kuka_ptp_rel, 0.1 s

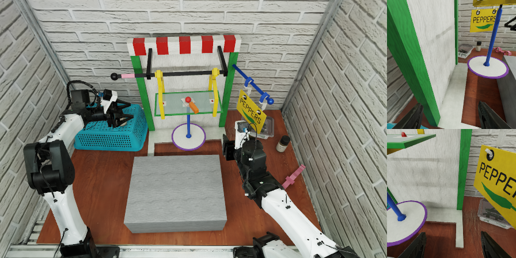R joints 20 59 38 7 11 2, 359 -209 268, 96 14 -25, 15 -99 1, 66. L joints 8 119 98 -21 75 44, 502 212 249, 32 -93 -17, -95 -32 -3, 66. Camera -115 -57 903, 62 0 -78, 0 -100 1

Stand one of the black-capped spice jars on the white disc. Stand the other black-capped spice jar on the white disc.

R: PTP_REL {A1 -1.41, A2 1.27, A3 -2.28, A4 3.94, A5 0.59, A6 0.21}
R: GRIP(67.2)
L: PTP_REL {A1 1.45, A2 0.63, A3 1.26, A4 -1.14, A5 -0.29, A6 0.65}
L: GRIP(66.6)
